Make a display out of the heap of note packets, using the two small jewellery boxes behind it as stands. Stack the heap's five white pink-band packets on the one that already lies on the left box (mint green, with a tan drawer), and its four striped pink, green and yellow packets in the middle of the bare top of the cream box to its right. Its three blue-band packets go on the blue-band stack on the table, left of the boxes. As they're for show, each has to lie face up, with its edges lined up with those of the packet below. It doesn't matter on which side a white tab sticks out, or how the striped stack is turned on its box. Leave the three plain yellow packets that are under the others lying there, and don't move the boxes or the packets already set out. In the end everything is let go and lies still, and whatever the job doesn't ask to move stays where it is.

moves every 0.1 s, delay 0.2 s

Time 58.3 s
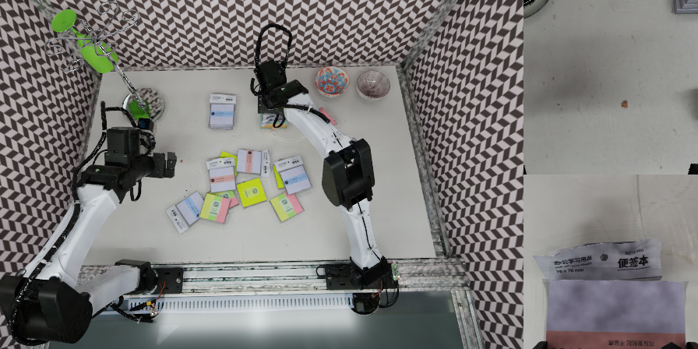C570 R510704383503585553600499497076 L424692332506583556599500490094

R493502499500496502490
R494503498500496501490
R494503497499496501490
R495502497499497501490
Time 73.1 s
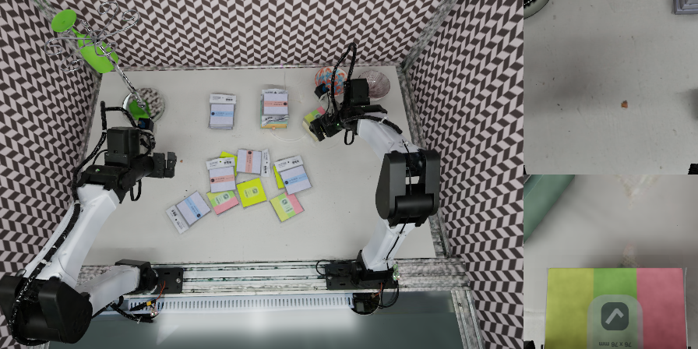C570 R547711372470585543582500557093 L424692332506583556599500490094

R501491498 L502503495500503500500
R502482496 L504506489500507500500
R504460489500502500500 L508512474499516500500
R507438483501504500500 L511519462498524501500
R510430467504512500500 L516526449497534501500
R514435452507520501500 L520530440496541501500
R516460436505527501500 L522532437495543502500
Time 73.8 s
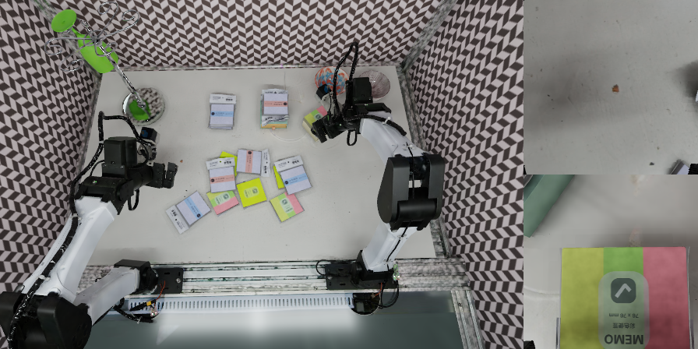C570 R548706368470586541583502556093 L425694325513582555597501477094

R517483431502530501500 L523531437495544502500
R516493445502529501500 L522527444495539501500
R513492457503526501500 L519525449495535500500
R511489473505521500500 L515520459495527500500
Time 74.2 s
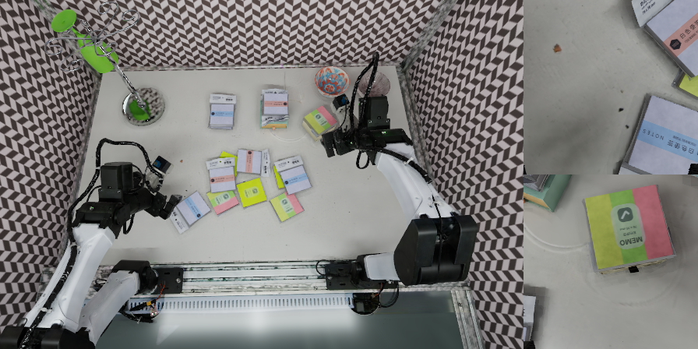C570 R553694347479584549593501537093 L430702309530583546582503443094

R510489481505517500500 L512517466495521499500
R508491491504512499500 L509512476495514499500
R506492497503508499500 L507510482495509498500
R504492500503506499500 L505508486495505498500
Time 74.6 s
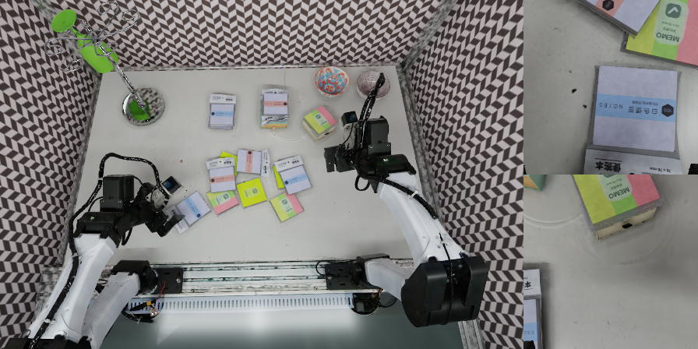C570 R555694337487584553598502521093 L434705300538584537566504425094

R502492500503504499500 L505508487495504498500
R502493500503503499500 L504508487494503498500
R502493500503503499500 L504508487494502498500
R502493500503503500500 L504507489495502498500
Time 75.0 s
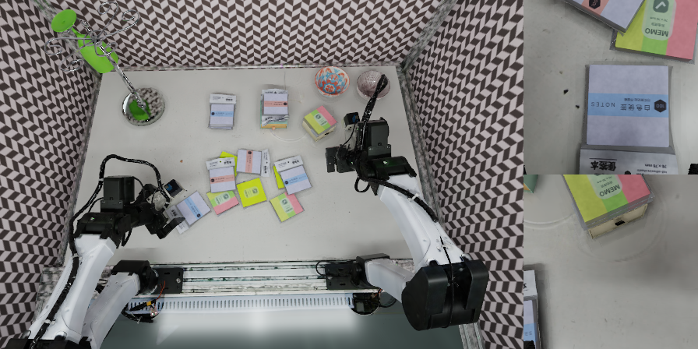C570 R556694336489584554598501517093 L434706299540584536562504422094

R501495500 L503505492496501498500
R500497500 L502502496
hold
hold
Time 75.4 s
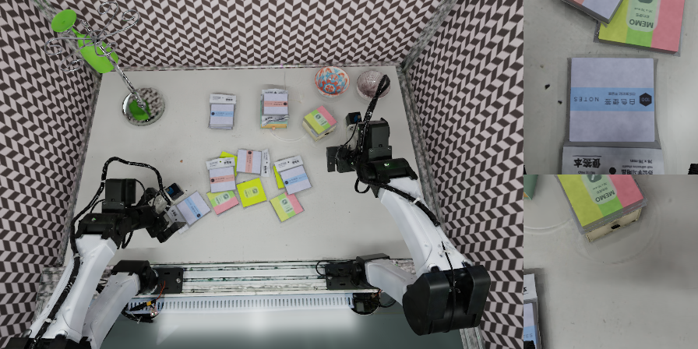C570 R556692336491582556599501515093 L435707296542585532561499421094

hold
hold
L504502505
L510505508501500501500
L519512515503500501500
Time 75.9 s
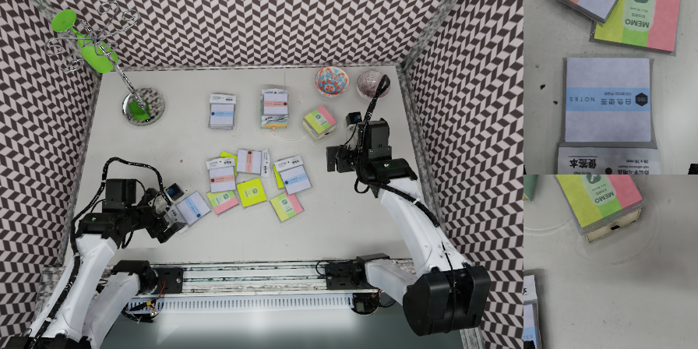C570 R556692336491582556599501514093 L436708295543585531561498420094

L524517522505499502500
L518523524506497502500
L512523526507495501500
L505518524509494501500
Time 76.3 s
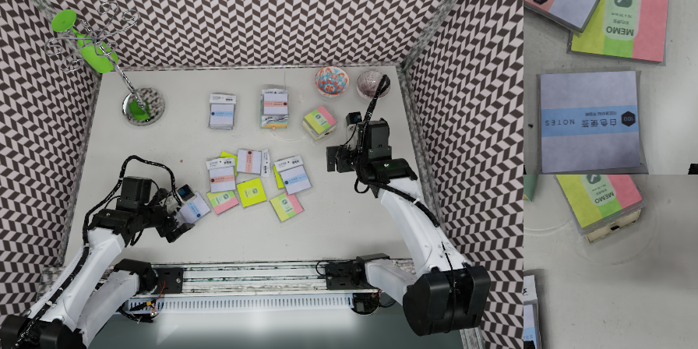C570 R556692336491582556599501514093 L442713296544586526556496417094

L503513521509495500500
L502508518508496500500
L500508513506497501500
L500503512505498501500
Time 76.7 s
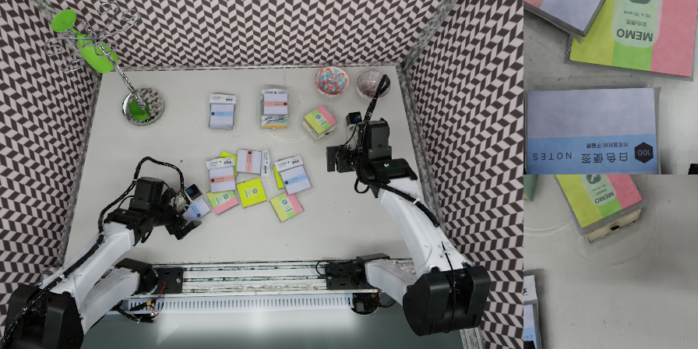C570 R556692336491582556599501514093 L444721299543586529559498419094

L500499512506498501500
L500498510505498501500
L499499508504498501500
L499499507503498501500
